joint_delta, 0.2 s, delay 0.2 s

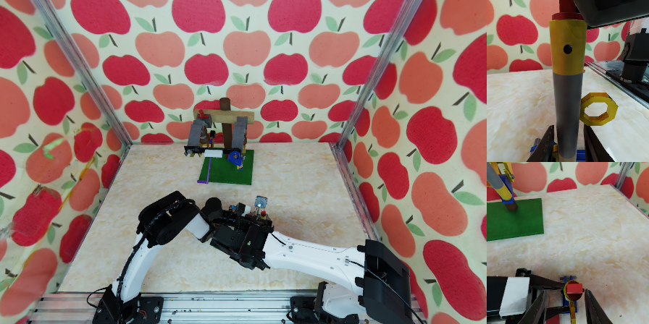R joints 67 84 59 -53 58 76, 236 -110 167, 82 -25 -52, -28 -96 1, 39. L joints -42 138 56 82 59 0, 252 -114 67, -20 -98 0, -98 20 -2, 31. Camera -59 -56 798, 65 0 -76, 0 -100 0

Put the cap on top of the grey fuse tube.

R499497498504530490501 L500500501502500500499
